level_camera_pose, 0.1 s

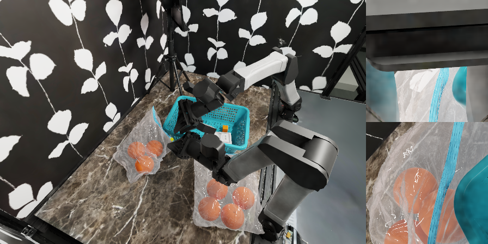R -12 524 479, -79 61 4, 54 66 52, 38. L -49 571 444, -71 11 70, 56 70 45, 7. Camera 677, 0 70 71, 100 0 0
R497631370421561504554566552038 L488643361429511570556570545007

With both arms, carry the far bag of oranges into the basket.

R496631368421561503554568550037 L488643359428512568555569547000
